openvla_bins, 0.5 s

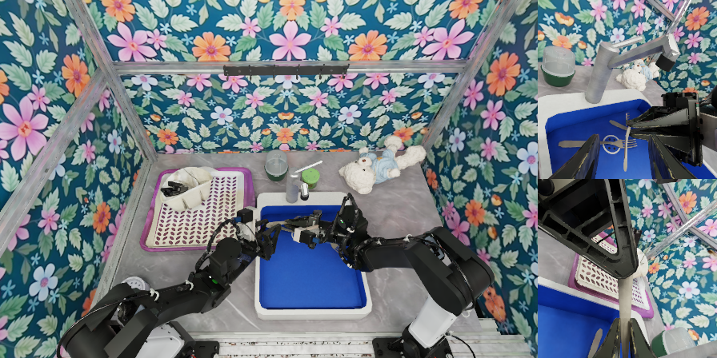R 57 130 837, -95 -16 28, 13 -98 -12, 9. L 8 131 803, 62 -54 57, 75 18 -64, 45. Camera 892, -1 -63 -78

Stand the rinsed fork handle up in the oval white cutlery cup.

128 128 129 128 128 128 0 128 128 128 128 128 128 114
